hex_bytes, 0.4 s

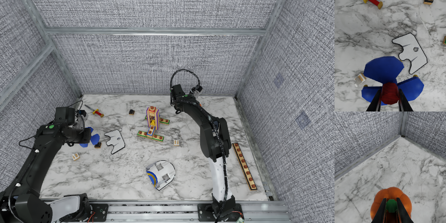R 176 715 658, 61 54 58, 69 -1 -72, 14. L -383 692 416, 0 89 46, 100 0 0, 24. Camera 869, 0 77 64, 100 -1 0

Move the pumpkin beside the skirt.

8EE8B94A89247BB73FFFF800800800800800800FFF
